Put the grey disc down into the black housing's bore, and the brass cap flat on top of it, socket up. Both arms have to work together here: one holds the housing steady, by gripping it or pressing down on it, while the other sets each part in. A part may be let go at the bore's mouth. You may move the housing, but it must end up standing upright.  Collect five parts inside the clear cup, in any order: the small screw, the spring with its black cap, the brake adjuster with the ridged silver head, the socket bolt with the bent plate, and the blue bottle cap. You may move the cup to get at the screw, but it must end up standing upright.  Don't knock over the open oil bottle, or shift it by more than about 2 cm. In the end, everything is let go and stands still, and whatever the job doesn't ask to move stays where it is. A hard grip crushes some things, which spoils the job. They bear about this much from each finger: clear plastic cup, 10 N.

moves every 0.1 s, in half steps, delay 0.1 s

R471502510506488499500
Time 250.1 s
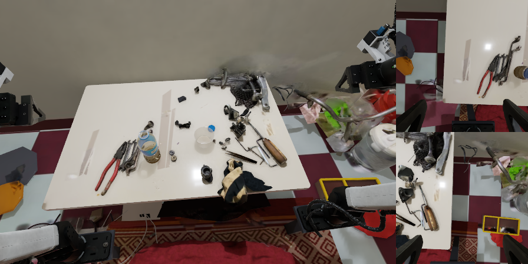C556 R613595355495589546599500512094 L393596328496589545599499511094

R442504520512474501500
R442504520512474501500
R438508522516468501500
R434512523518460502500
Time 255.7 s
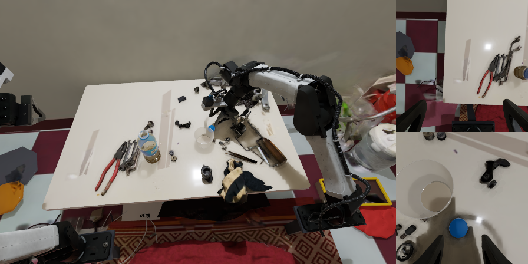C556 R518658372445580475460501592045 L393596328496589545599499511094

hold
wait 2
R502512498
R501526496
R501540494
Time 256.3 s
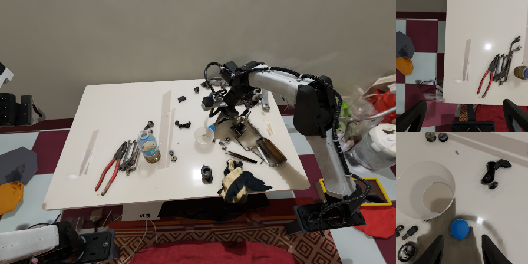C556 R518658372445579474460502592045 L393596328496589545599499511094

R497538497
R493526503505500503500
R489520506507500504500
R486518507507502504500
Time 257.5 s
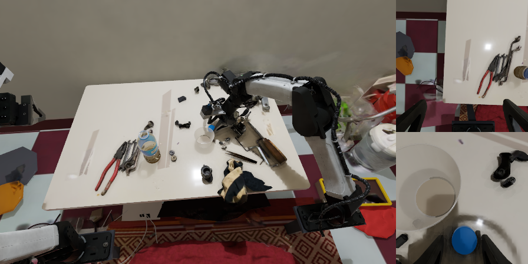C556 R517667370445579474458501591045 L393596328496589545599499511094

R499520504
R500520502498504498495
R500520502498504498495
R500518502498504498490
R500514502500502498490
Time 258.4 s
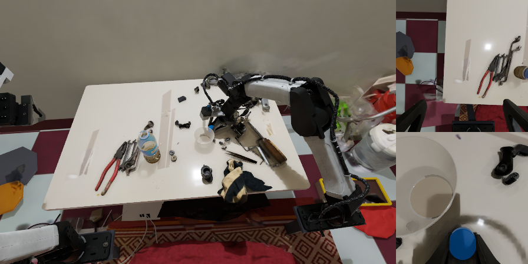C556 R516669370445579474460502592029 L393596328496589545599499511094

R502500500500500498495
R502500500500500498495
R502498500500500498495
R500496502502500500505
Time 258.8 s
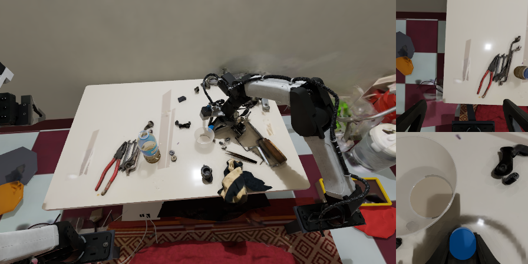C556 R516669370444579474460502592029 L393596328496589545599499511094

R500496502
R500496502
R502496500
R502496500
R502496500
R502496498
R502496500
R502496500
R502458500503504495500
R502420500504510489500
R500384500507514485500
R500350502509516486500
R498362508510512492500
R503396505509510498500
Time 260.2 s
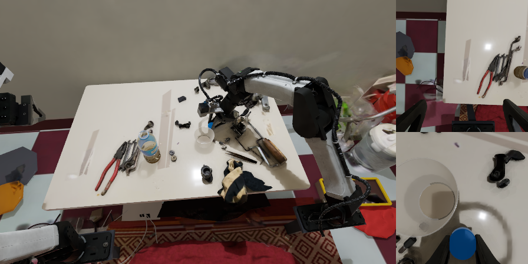C556 R515660369449583478465503593029 L393596328496589545599499511094

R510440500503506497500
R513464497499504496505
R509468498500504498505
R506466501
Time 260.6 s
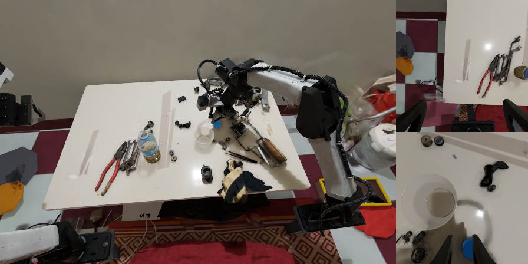C556 R516654369450584480467503594023 L393596328496589545599499511094

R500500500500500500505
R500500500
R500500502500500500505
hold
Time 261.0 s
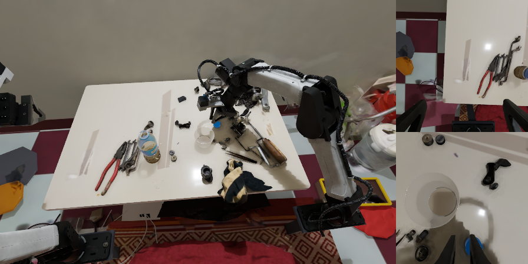C556 R516654369451585479468505595016 L393596328496589545599499511094

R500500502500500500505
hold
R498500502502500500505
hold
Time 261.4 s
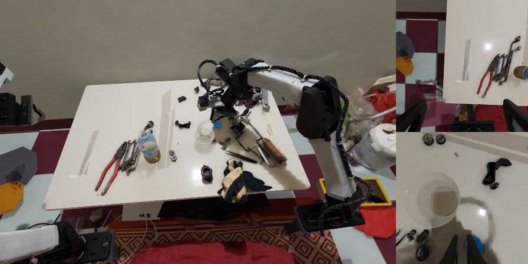C556 R517654369451585479468505595011 L393596328496589545599499511094

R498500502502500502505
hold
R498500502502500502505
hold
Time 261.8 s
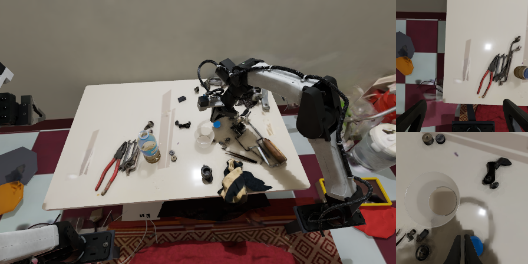C556 R517654369452585479468505595005 L393596328496589545599499511094

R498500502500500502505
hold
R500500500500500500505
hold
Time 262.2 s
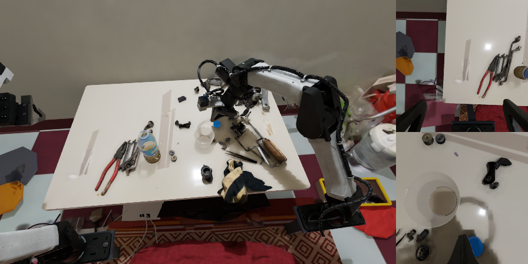C556 R517654369452585479468505595000 L393596328496589545599499511094

hold
R515516516506504489540
R532532531511508476540
R530532531511508478528
R534540532513508470507
R534548534514510462500
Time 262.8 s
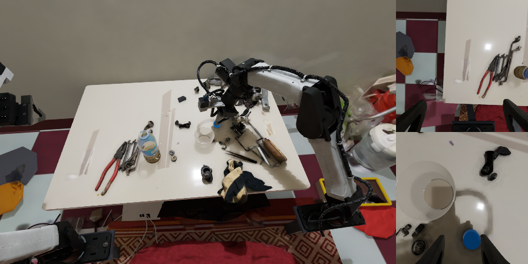C556 R519656371457589484470503595044 L393596328496589545599499511094

R525556534514508464500
R517568526507506467500
R514576513502504472500
R513566507499504477500
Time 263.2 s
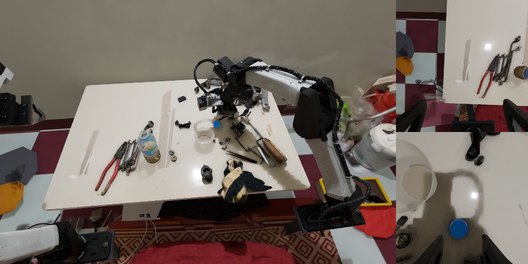C556 R521657377465593494474496596045 L393596328496589545599499511094

R514556501496502481500
R513552499495502485500
R511554496495500487500
R512558492493500486500
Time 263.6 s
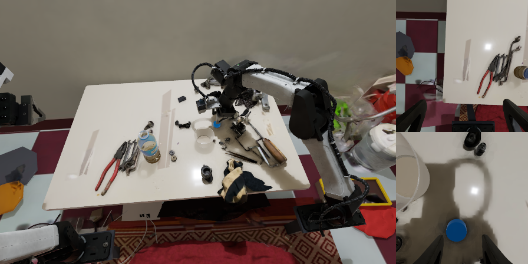C556 R521662378470595495475497597045 L393596328496589545599499511094

R510560492493500486500
R512564490493500486500
R510562492492500488500
R510556490492500488500
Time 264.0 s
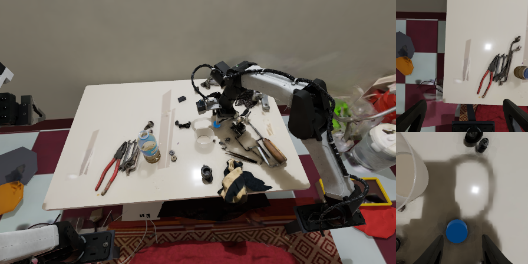C556 R522663378471596495475497597045 L393596328496589545599499511094

R510554492492500488500
R510552492494500489500
R510552492494500489500
R510552492494500489500
R508546491494500491500
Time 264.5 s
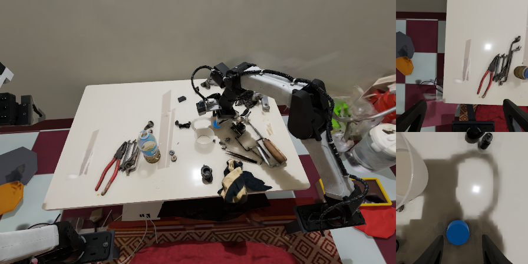C556 R522665377473596494475499597045 L393596328496589545599499511094

R508530493495500493500
R502510498
hold
hold
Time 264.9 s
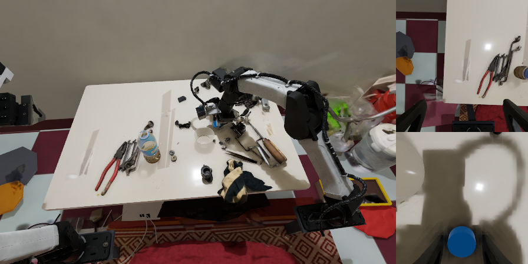C556 R523670376476597492475502597045 L393596328496589545599499511094

R500502502500500500495
R500502502500500500495
R500502502500500500490
R500502500500500500490
R502502498500500500490
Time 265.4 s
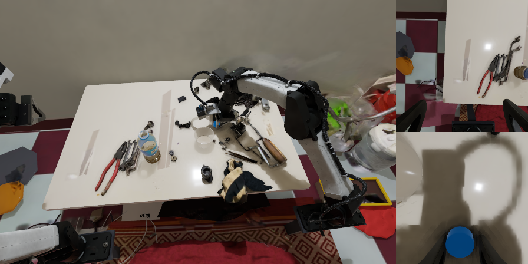C556 R523670377475597493475501597036 L393596328496589545599499511094

R503502497498500500490
R503502497498500500490
R503502497498500500490
R503502497498500498495
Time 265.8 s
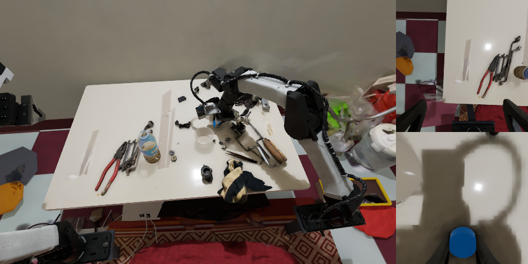C556 R523670377475597493475501597029 L393596328496589545599499511094

R503502497498500500495
R503486497498500500495
R503470497498500498505
R498438489498500502500
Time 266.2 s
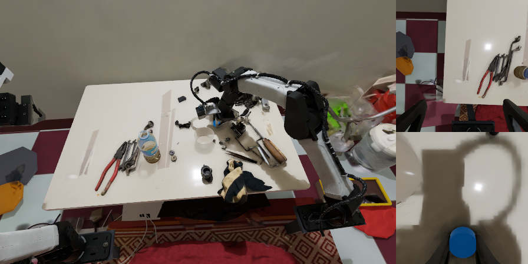C556 R523670377476597493475501597029 L393596328496589545599499511094

R489408483499500506500
R482386480500500510500
R477368473499500512500
R480384477501500515500
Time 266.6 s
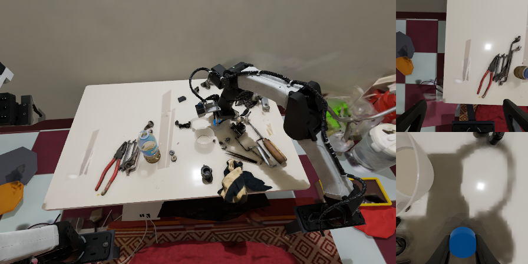C556 R522664375477597491475503597029 L393596328496589545599499511094

R487408483501500513500
R495432487500500510500
R495434493502500511500
R491434496503500513500
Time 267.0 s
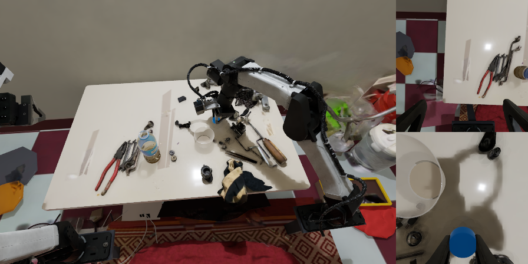C556 R521659373477597489475505597029 L393596328496589545599499511094

R490436498505500513500
R492442500506500511500
R493448503506500509500
R495466503505500507500
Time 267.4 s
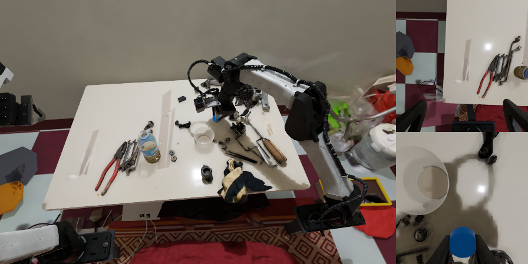C556 R520654373474596490475503597029 L393596328496589545599499511094

R498490502
R502508500
R504512501
R502512500
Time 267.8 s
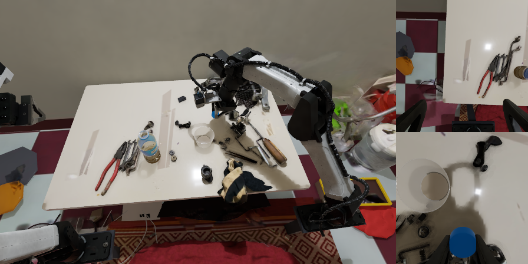C556 R520649373471595492474501597029 L393596328496589545599499511094

R502512500
R502512500
R502512500
R502512500
R502512500
R502512500
R502512500
R502512500
R502510500
R502508500
R502508502
R502508502
R500506502
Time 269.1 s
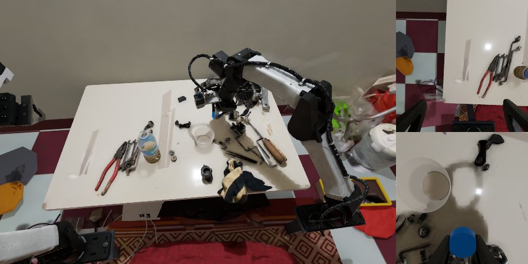C556 R520650373471595491474501597029 L393596328496589545599499511094

R500506502
R499504504
R499504504
R482482480504502501500
R462460457508502502500
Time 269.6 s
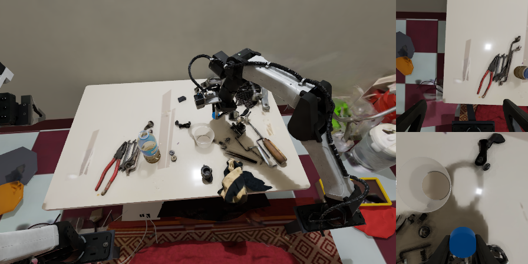C556 R520650372471595491475502597029 L393596328496589545599499511094

R446466437508500500500
R432462428512496503500
R441458442513496507500
R450474457512498509500
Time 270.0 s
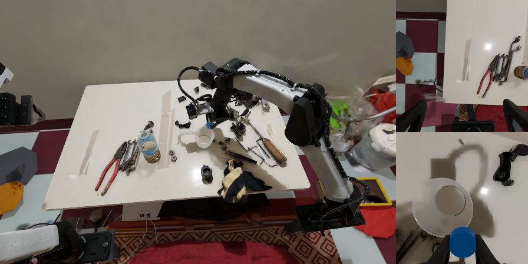C556 R513654362476596487473506596029 L393596328496589545599499511094

R459488471514500509500
R465490480515500507500
R472492490514500509500
R476486499514498509500
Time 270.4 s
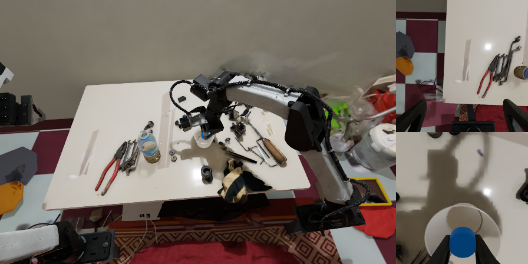C556 R509660355477596487472507596029 L393596328496589545599499511094

R483488504512500509500
R486476509512500509500
R486478507510500508500
R491478504511500506500
